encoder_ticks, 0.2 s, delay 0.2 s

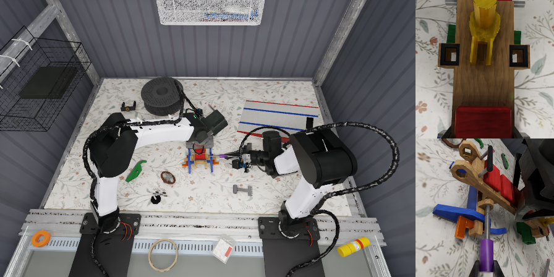R joints 13 95 18 41 -55 -80, 254 -103 48, 25 90 -34, 71 7 70, 12. L joints -52 114 82 -43 -24 -53, 316 10 57, 48 7 -87, 8 -100 -3, 48. Camera -189 -47 818, 56 3 -83, 3 -100 -1
2200,3133,2254,2510,1418,1140,12,1451,3342,2982,1561,1769,1442,48

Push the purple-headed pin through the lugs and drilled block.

2212,3135,2258,2520,1437,1145,9,1454,3317,2938,1611,1787,1431,5
